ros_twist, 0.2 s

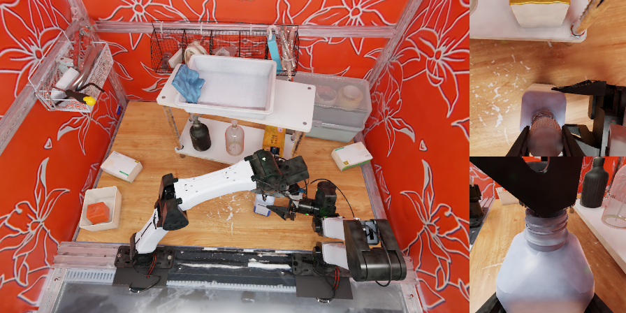R 196 -134 101, 27 95 -16, 96 -27 -1, 64. L 202 -112 187, 38 -10 -92, -17 -98 4, 30. Camera -173 -21 932, 55 3 -84, 5 -100 0

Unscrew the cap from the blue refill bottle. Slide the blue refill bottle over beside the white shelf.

right_twist: {linear: {x: 0.001, y: 0.001, z: 0.002}, angular: {x: 0.01, y: -0.01, z: 0.01}}
right_gripper: {position: 0.023}
left_twist: {linear: {x: 0.008, y: -0.068, z: 0.049}, angular: {x: -0.20, y: -0.09, z: -0.02}}
left_gripper: {position: 0.000}
